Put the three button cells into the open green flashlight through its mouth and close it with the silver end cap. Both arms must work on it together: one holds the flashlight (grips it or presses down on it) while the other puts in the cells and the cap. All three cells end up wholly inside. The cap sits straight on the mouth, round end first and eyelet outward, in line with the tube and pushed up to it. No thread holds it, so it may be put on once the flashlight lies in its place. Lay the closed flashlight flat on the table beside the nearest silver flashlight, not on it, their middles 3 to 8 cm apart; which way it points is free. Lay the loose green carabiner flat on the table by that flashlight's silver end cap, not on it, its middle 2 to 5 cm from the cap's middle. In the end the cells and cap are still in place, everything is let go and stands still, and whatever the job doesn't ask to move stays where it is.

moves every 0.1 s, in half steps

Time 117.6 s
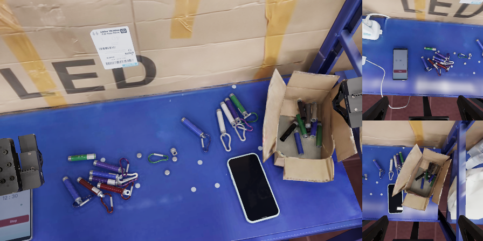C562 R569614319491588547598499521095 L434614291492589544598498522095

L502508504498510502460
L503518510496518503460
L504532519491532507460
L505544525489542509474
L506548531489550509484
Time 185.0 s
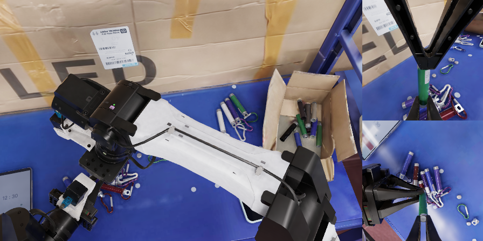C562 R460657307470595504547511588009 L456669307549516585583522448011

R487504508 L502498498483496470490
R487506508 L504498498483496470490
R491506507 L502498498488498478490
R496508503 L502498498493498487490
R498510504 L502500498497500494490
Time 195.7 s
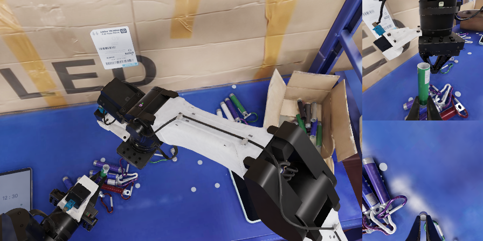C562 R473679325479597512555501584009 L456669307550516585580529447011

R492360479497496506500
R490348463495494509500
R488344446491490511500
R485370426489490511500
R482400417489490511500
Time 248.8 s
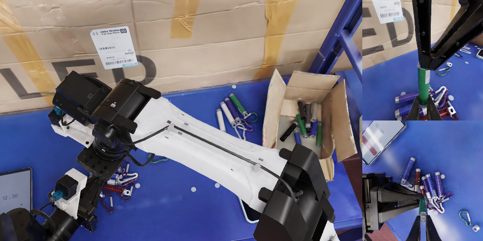C562 R458657308466594502546514588009 L456670307549518585587503450011

R508510497 L502490500506504503490
R508510497 L502490500506504503490
R508510497 L504490500506504503490
R508508497 L504490500508504503490
R508508497 L504490500508504503490
R506508497 L502488500508504503490
R508508497 L502488500508504503490
R508508497498502496513 L502488500508504503490
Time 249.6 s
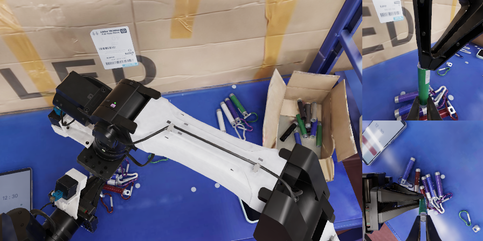C562 R458658308466594502546514588011 L456671307549518585587502450011

R506508497498502496513 L504490500508504503490
R508508497498502496509 L504488500508504503490
R507506493 L504488500507504505490
R507506495 L502488500507504505490
R507506493 L502488500508504503490
R509498495 L502488500508504503490
R511490493 L502488500507504505490
R515476494 L504488500507504505490
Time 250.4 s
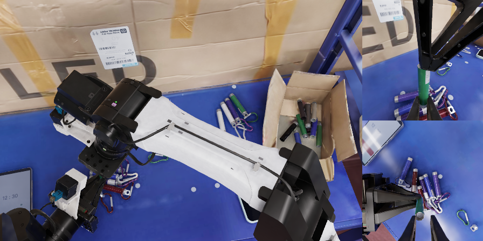C562 R458658309467594503547513587021 L456671307549518585586502450011

R517464494 L504488500507504505490
R519452494 L502488502507502505490
R519444492 L500492502506502503490
R521440494
R525434497 L498504500
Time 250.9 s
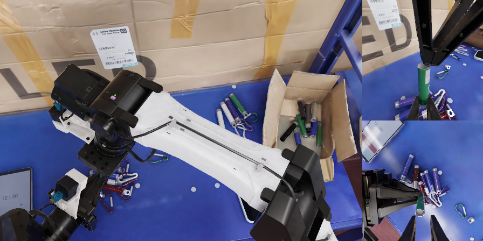C562 R460653309469595502547513587021 L457668307551515585585506448011

R541446513507512511500 L498508502
R557458527512522522500 L498508502
R572458541519532530500 L496510502
R557426559529540546500 L496512502
R536410571537542557500 L496512502
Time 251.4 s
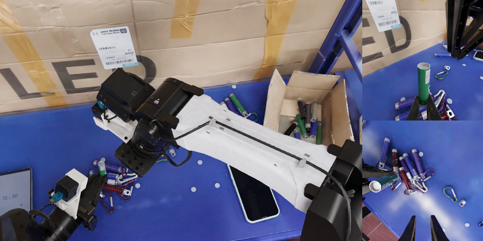C562 R476659312468594508559513580021 L457668307551514585585506447011

R530418570539542557500 L496512502
R526438568538542553500 L496512502
R522450565536542553500 L496512502
R517460560536542553500 L496512502
R513464558538542553500 L496512502
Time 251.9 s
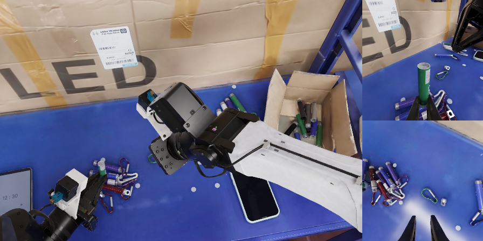C562 R487664319456585530574515565021 L457667307551514585585507447011

R505470555540542555500 L496512502
R499472556542544555500 L496512502
R494472554541544557500 L496512502
R487462555542544555500 L498512502
R480444550538534551500 L498512502
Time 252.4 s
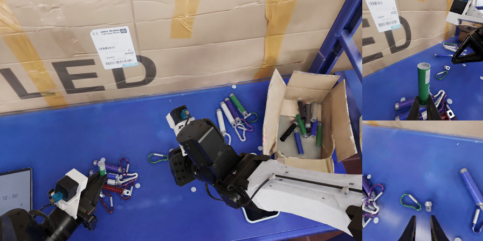C562 R493676323453571553585520549021 L457667307551514585585507447011

R476446546531524540500 L496512502
R476454535522514531500 L496512502
R481464528517510524500 L496512502
R486472518514506520500 L498512502
R488468515512506518500 L496512502496496500490
